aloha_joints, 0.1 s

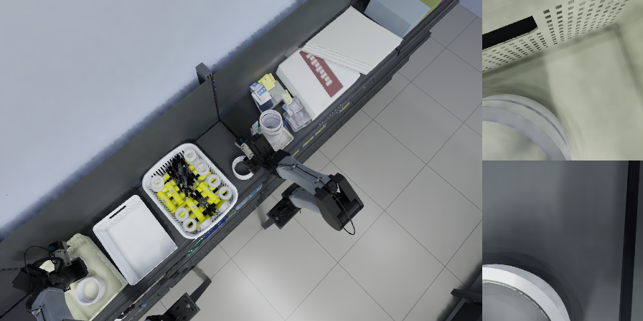R joints -2 63 24 -21 -3 -5, 245 -307 38, 48 4 -88, 8 -100 -1, 30. L joints 21 105 66 -34 13 36, 373 414 47, 35 -11 -93, -28 -96 0, 9. Camera 23 -47 1083, 22 -21 -95, -68 -73 0
[0.373, 1.827, 1.148, -0.592, 0.233, 0.625, 0.10, -0.029, 1.108, 0.412, -0.372, -0.054, -0.094, 0.32]

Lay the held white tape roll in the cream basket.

[0.376, 1.824, 1.156, -0.599, 0.234, 0.629, 0.39, -0.030, 1.105, 0.417, -0.372, -0.054, -0.094, 0.00]
